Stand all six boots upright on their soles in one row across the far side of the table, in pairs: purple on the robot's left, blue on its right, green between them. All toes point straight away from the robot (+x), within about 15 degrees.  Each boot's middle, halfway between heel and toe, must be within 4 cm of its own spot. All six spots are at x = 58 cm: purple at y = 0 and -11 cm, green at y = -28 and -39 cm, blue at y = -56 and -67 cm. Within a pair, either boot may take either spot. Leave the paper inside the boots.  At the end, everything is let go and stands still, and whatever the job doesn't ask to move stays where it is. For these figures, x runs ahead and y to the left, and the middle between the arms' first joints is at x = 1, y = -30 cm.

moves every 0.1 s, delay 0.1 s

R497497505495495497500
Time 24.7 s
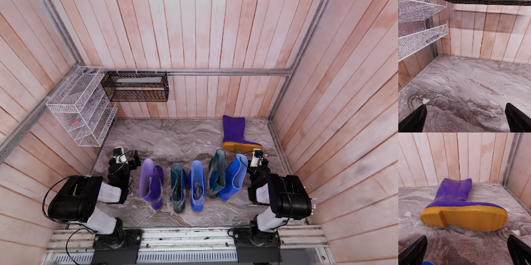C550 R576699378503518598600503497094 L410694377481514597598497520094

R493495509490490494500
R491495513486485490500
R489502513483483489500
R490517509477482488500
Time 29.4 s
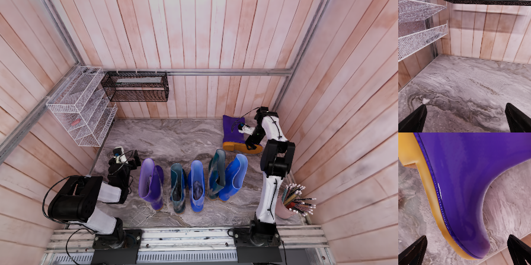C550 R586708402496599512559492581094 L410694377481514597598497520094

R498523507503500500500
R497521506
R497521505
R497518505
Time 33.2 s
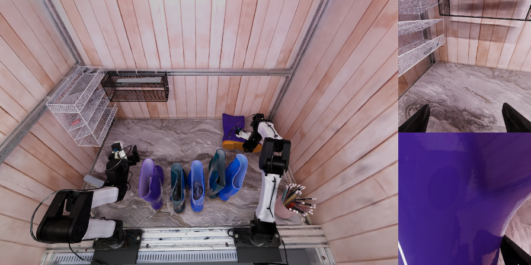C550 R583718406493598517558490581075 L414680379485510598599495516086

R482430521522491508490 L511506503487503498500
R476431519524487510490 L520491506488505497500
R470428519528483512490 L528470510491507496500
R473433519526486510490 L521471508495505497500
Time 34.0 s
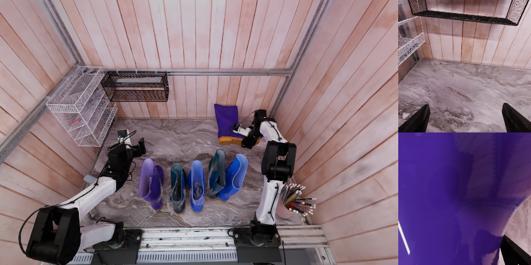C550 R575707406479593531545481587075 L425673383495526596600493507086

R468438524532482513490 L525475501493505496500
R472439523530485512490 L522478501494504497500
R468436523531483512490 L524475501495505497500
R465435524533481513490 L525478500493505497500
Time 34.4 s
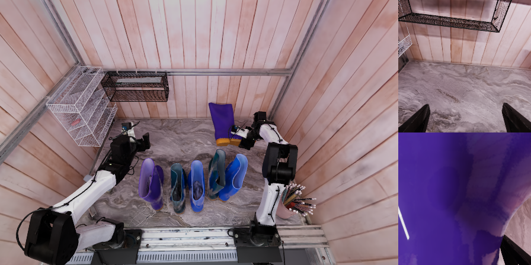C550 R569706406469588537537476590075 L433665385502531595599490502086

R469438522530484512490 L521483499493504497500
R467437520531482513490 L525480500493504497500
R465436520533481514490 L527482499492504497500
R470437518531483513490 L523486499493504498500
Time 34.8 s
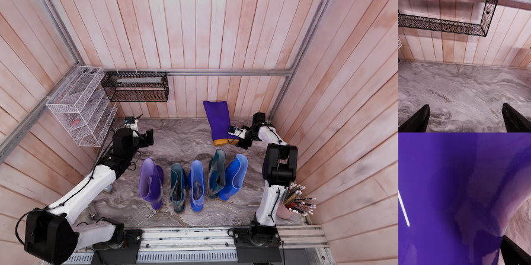C550 R563704408460581542529468590075 L441658385508535593599487497086

R466436518532481514490 L524481498494504497500
R463434518534480515490 L525480497493503497500
R469435517531483513490 L520484499494503498500
R475436515527486511490 L513489498496502499500
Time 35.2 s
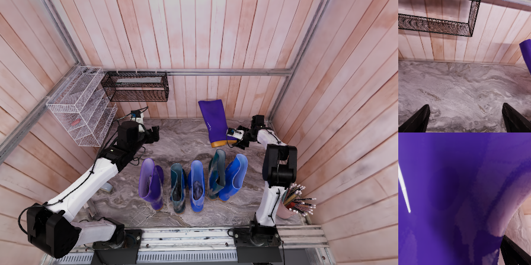C550 R556704408448572546520458589075 L451651386515540591598484491086

R473435514529484512490 L513490497494501499500
R468435513531481514490 L524483497493503498500
R470438510529483514490 L521480499496503497500
R465438509530480514490 L525478496496504497500
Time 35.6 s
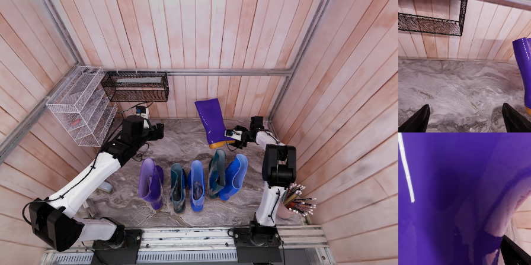C550 R552702410440564548515451586075 L458646386519543588598482488086

R463438508532479515490 L526482495493504498500
R468439508529481514490 L523484497494503498500
R467443506530480515490 L528483496494504498500
R465446505530478515490 L528485494493504498500
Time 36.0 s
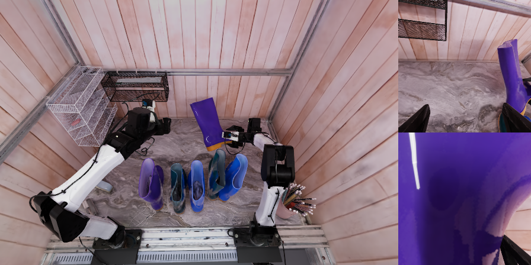C550 R545699410430554548509440580075 L465641385524546586597479485086

R471450504527481514490 L523488495494503498500
R469455503526479514490 L527486494494504498500
R468461501526477515490 L529487493492505498500
R474465500523480513490 L525488496494504498500
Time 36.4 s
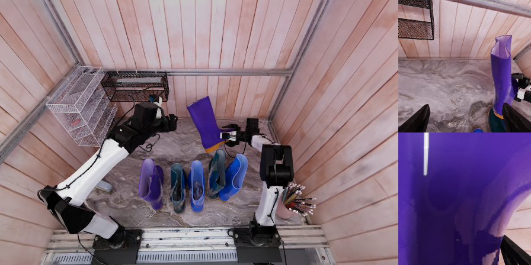C550 R539696411422542546504430572075 L473636385528549583596477482086

R473468498523479513490 L529490494493505498500
R472468496525478514490 L531494492492505499500
R477466496523480513490 L527494494493504499500
R478469495522480512490 L528496493493505499500
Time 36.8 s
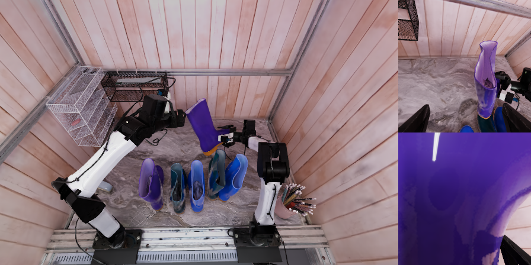C550 R531697411413530539500421562075 L485631385534552578593473477086

R480470494521481511490 L523500493492504499500
R481470494521481511490 L525498494493504499500
R484470495519484510490 L520500494495503499500
R486469496518484509490 L516504493495503500500
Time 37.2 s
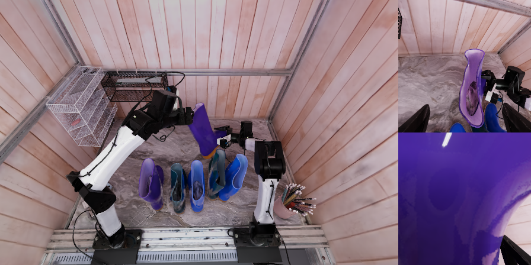C550 R527699410408522531498416554075 L493630384538555574592471474086

R489468496517485509490 L513505494495503500500
R490469497516486508490 L513503496496502499500
R491469498516487508490 L513503496497502499500
R491468499515488507490 L512504496497502499500
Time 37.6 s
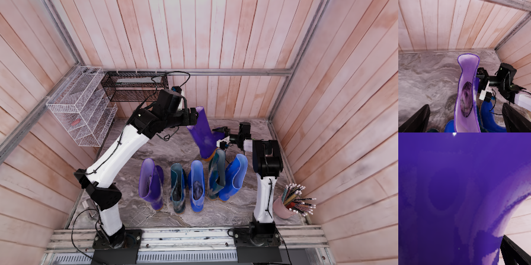C550 R525699410405517527498413550075 L496631384539557572592470474086

R491468499515488507490 L512502497497502499500
R492468499514489506490 L512501498498502499500
R492470498514489506490 L511501497498502499500
R494471498512490505490 L508502496
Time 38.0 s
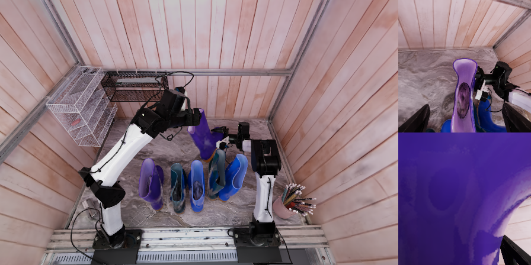C550 R523699409404514523498410544075 L499632383541558571591469473086

R496471499511491505490 L505501497
R497471500509493505490 L503499498
R497471500509493504490 L503499498
R498472500508494504490 L503499498
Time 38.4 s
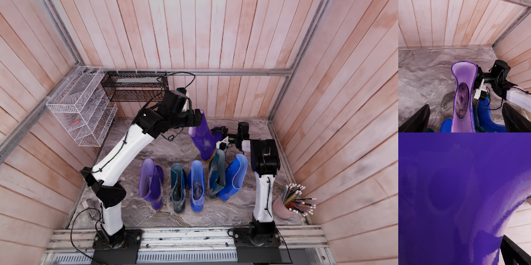C550 R522698409403512521498409541075 L500632383541558570591468472086

R498473499507494504490 L503499498
R498476499506494504490 L502500499
R499482498503496503490
R499488498501498502490
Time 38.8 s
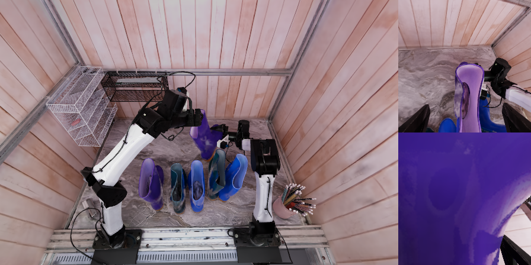C550 R522694410402508517499407536075 L500632383542558569591468472086

R500494499
R500497500
R501498501
hold
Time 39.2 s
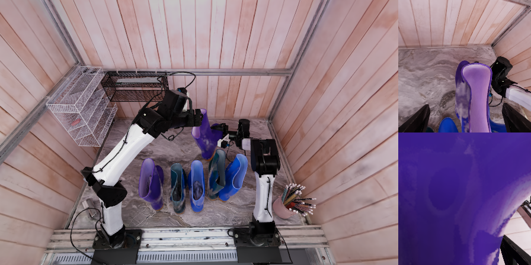C550 R521692409401506515500407536075 L500632383542559569591468472086

hold
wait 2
L511496492502496500500
L522494483504491499500
L519494485503492499500
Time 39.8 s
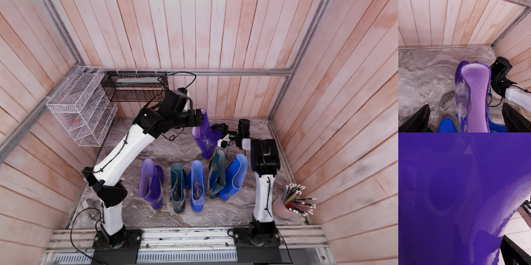C550 R521692409401506515500407536075 L504631380542558570591467473086

L511507497501493502500
L499517512499493504500
L494523520498493506500
L494518515498494505500
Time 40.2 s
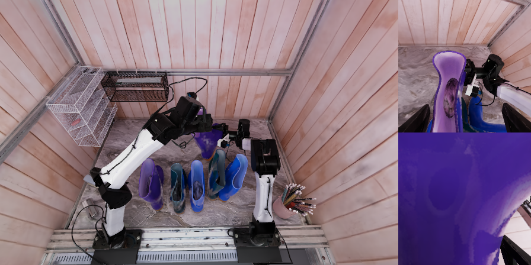C550 R522692409402507516500407535075 L510635378540559571592469475086

L494514512498496504500
L494509510499496503500
L494507510500497502500
L494508510500497502500
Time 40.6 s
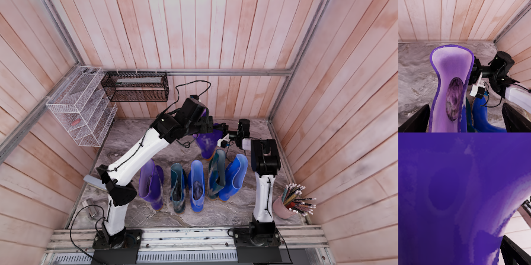C550 R522692409402507516500407536075 L511639380537562569593471476086

L495510510499497503500
L495512510499497503500
L496513511499497503500
L495511510499497503500
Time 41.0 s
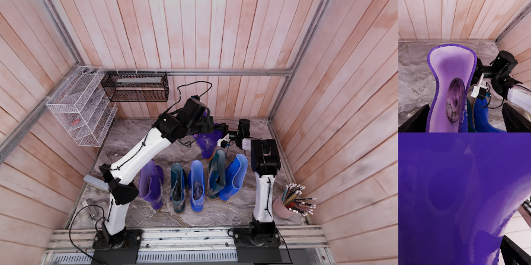C550 R522692409402507516500407536075 L512641381536563569593472477086

L494507508500497503500
L494506507500497502500
L494506507500497502500
L494506507500497502500
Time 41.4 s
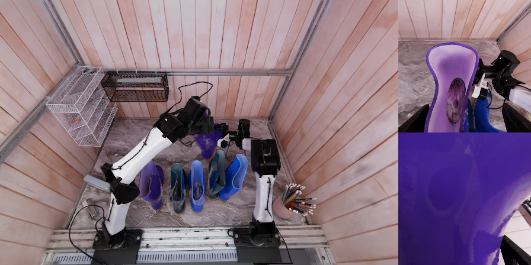C550 R522692409402507517500407536075 L512642382536563569593472477086

L494506507500497502500
L494506507500498502500
L494505506500498502500
L495505505
L497505503
L499504502
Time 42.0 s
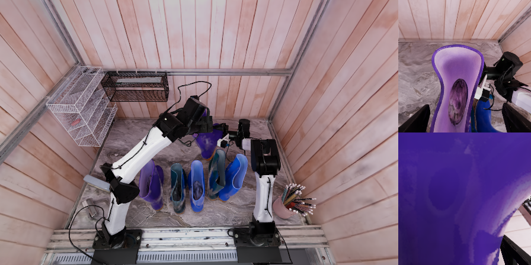C550 R522692410402507518500407536075 L511643383534563569594473479086

R499499498 L500504501
R498499497 L500502501
R497498497 L500502501
R498499497 L500502500
R498499497 L500502500
R498499497 L500502500
R498499497 L500502501
R498498497
R498498498
R498498498
R498498498
R498499498 L500502500500500501495
R498499498 L500502500500500501495
